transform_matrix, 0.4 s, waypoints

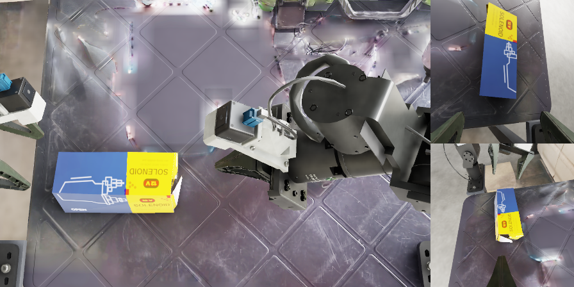R 114 -11 178, 1 83 -56, 99 -9 -13, 0. L 144 255 100, -30 -65 -70, -91 -2 42, 84. Camera 1 -3 710, 25 1 -97, -1 -100 -1
right matrix: 0.158 0.987 0.006 0.114 0.555 -0.094 0.827 -0.011 0.817 -0.127 -0.563 0.178; gripper: 0.000
left matrix: 0.284 -0.909 -0.305 0.144 -0.764 -0.022 -0.645 0.255 0.580 0.416 -0.700 0.100; gripper: 0.084

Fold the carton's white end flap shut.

right matrix: 0.157 0.988 0.006 0.114 0.554 -0.093 0.827 -0.011 0.818 -0.126 -0.562 0.178
left matrix: 0.195 -0.939 -0.282 0.151 -0.772 0.030 -0.634 0.268 0.604 0.341 -0.720 0.107
